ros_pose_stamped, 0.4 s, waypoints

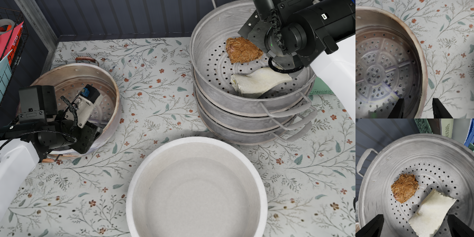R 455 -121 296, 64 -5 -77, -51 -77 -38, 86. L 346 307 117, 52 -19 -83, -48 -87 -11, 38. Camera 3 1 793, 48 11 -87, 6 -99 -10
right_pose: {position: {x: 0.4549, y: -0.1215, z: 0.2960}, orientation: {x: -0.882, y: 0.325, z: -0.327, w: 0.095}}
right_gripper: {position: 0.0855}
left_pose: {position: {x: 0.3465, y: 0.3070, z: 0.1172}, orientation: {x: 0.923, y: -0.252, z: 0.289, w: 0.022}}
left_gripper: {position: 0.0385}

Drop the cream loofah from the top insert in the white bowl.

right_pose: {position: {x: 0.4420, y: -0.1210, z: 0.2701}, orientation: {x: -0.878, y: 0.386, z: -0.278, w: 0.057}}
left_pose: {position: {x: 0.3454, y: 0.3049, z: 0.1187}, orientation: {x: 0.924, y: -0.261, z: 0.279, w: 0.022}}
left_gripper: {position: 0.0379}
